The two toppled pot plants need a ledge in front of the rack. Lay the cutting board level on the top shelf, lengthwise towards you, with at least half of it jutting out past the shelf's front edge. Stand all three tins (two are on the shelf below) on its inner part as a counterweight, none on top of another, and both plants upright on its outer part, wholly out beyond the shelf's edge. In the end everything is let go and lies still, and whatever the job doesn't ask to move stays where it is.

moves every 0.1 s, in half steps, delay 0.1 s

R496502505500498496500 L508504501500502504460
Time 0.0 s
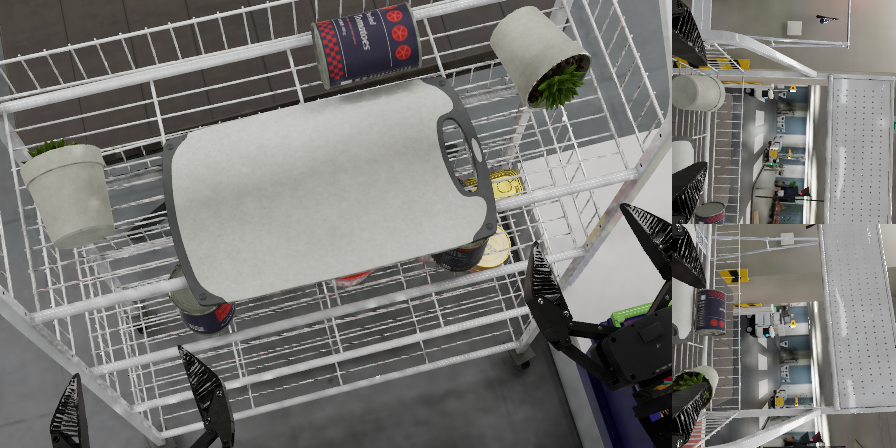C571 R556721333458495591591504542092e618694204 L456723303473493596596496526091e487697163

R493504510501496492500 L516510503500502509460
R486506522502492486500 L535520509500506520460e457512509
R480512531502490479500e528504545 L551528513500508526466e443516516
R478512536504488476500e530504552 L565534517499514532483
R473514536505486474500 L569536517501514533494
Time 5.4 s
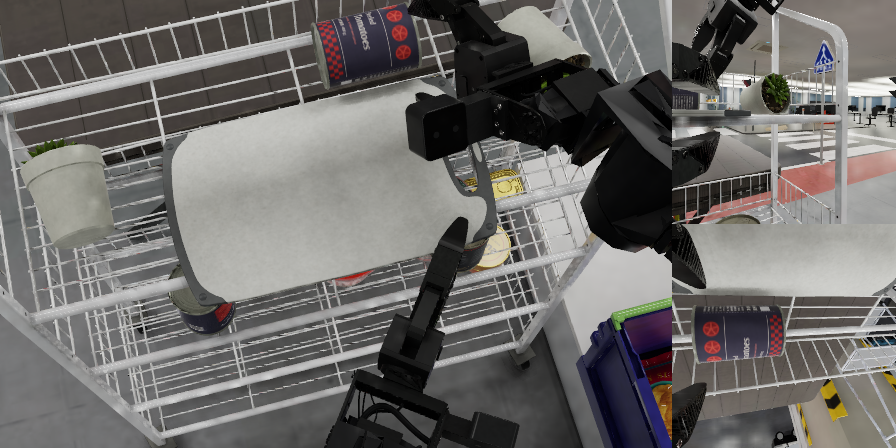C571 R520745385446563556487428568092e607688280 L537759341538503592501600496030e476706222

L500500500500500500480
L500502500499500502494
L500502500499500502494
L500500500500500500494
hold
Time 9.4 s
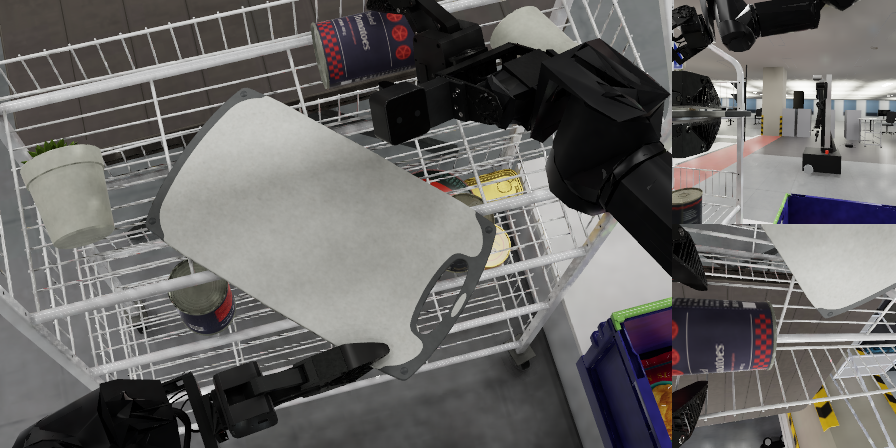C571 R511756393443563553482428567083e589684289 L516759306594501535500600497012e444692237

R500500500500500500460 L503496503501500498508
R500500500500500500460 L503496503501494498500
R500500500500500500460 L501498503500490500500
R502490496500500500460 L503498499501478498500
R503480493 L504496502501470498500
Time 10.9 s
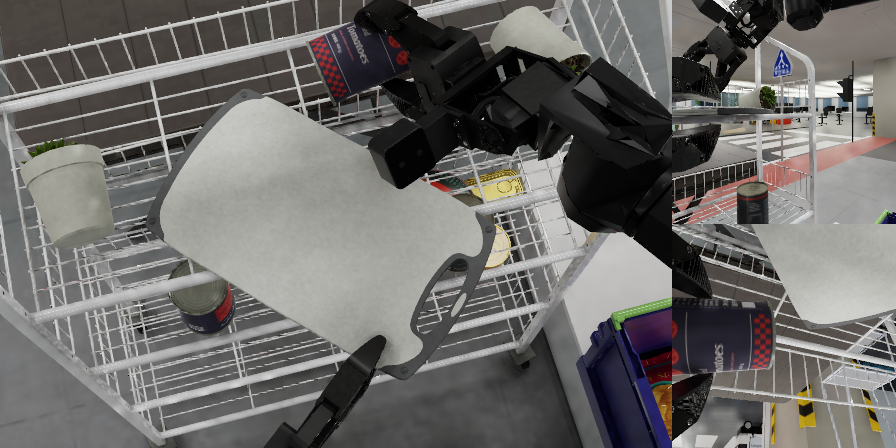C571 R510746385445562555461422549075e602685286 L516759308557502582499600498024e442700203

R492482494518484488490 L503498499498478499500
R491482496518486488490 L503498499498484499500
R492482494518488488490 L503496499501490498500
R490482493518486488490 L500498500501492498500
R493484497514490493490 L499498502500494500500
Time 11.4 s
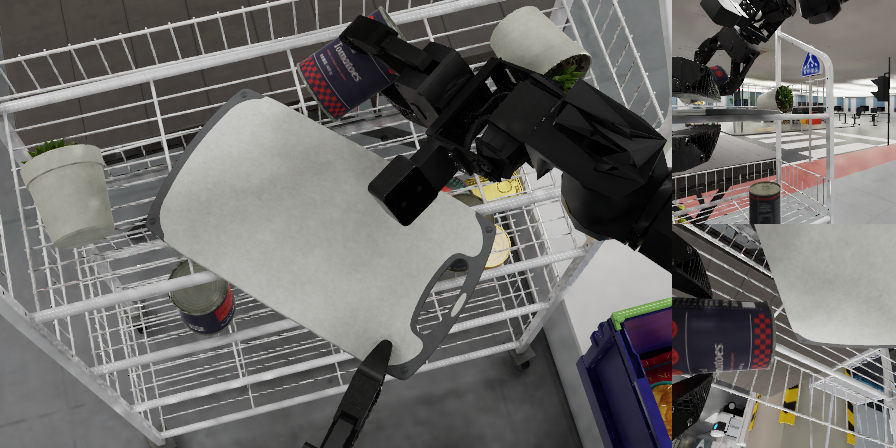C571 R508744382445561557446422531075e604684286 L517759308544502590500600497024e448703197

R497484503507496499490
R498486506
R499488506
R498488506
R498488506
R498488506
R498488506
R498488506
R499490506
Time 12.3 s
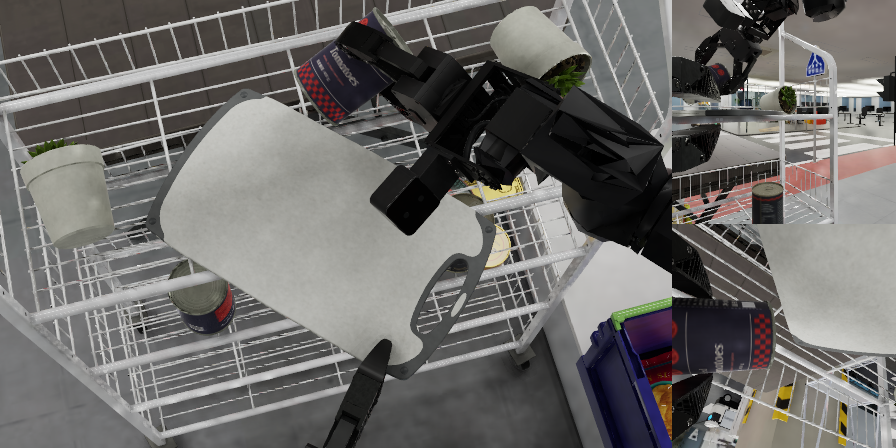C571 R507744381445560558443422526075e605684286 L517758308542502591500600497024e449703196

R500494504
R500496504
R501496503
R501496503
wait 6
R498498499503498497490 L500502500500500500476
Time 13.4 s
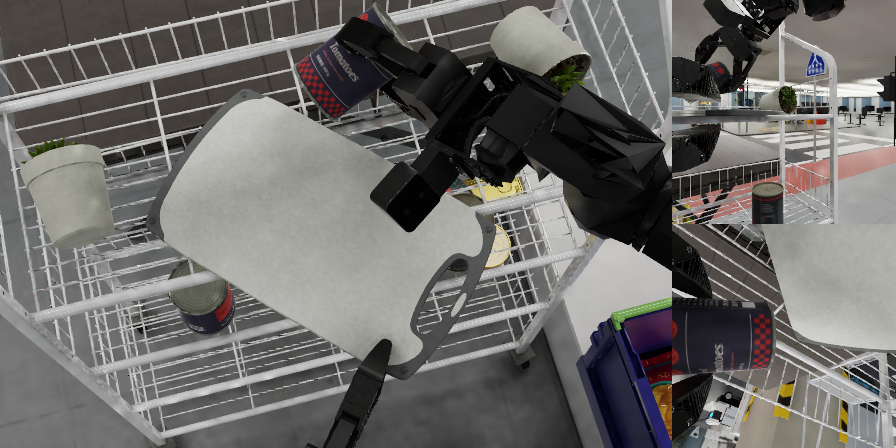C571 R507742382444559558443422526075e605683286 L517758308542502591500600497024e449703196

R497498497507496494490 L500502500500500500476
R494498489514488489490 L500500500500500500482
R490496483518484484490 L498500499500500500494
R489494480521480481490 L495500496500504500494
R485492478524478480490 L494500493500508500494
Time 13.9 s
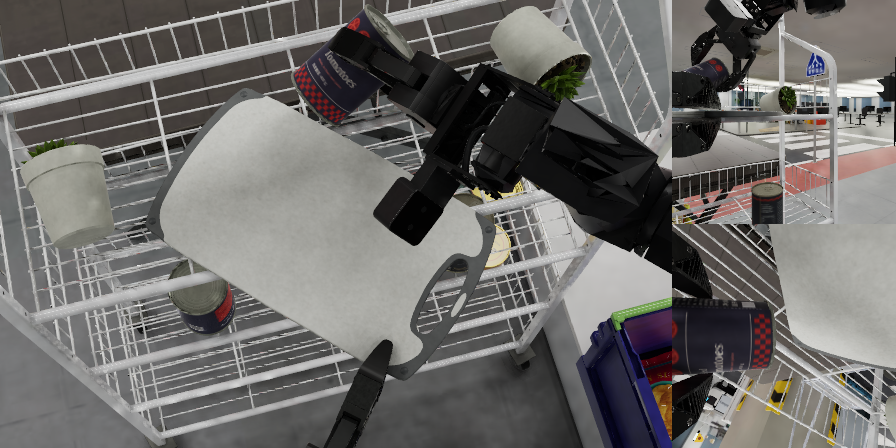C571 R506741380445558560435425512075e607682287 L517758308543502590500600497007e448703196

R487494479527478479490 L486500487500514500494
R488494477527478479490 L481500483500520500494
R488494477525478478490 L475500478500526500494
R487494479526478476490 L471498476500530500494
R487498479527478477490 L466500479500530500494
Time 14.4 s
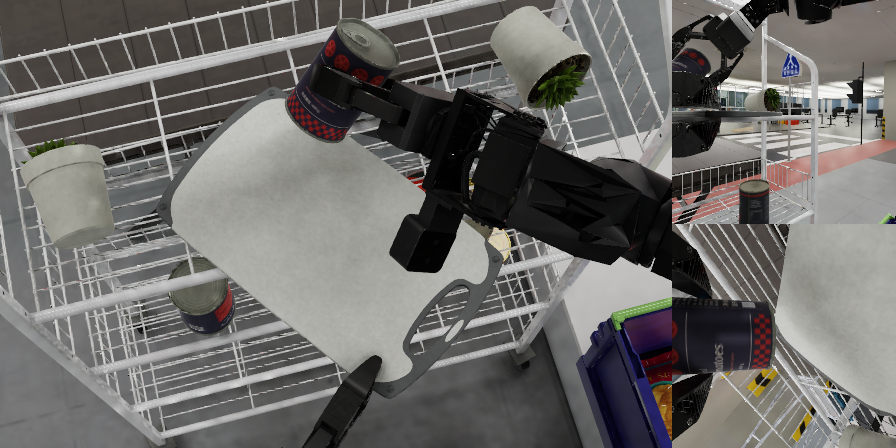C571 R503739375443554562422440482075e609680288 L514758303557502582501600497007e440699199

R488504477527478479490 L465500480500532500494
R490510478525478478490 L465500485502532501494
R489512480525478478490 L463500486502532501494
R488512482527478479490 L463500490500532500494
R491514481525480478490 L464500493499530502494
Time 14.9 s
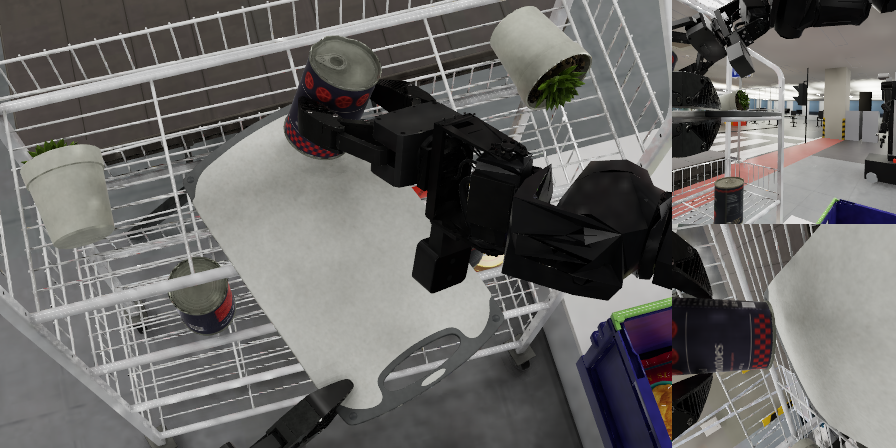C571 R499740370441550563419463454075e610678289 L506758297578501562502600497007e431693208

R495510487515488487490 L476500500501518503494
R495508491514490489490 L480500502502516501494
R495508491516486487490 L482500496500520500494
R494510489516486487490 L478500501500518500494
R498508495510494491490 L486500503500510500494
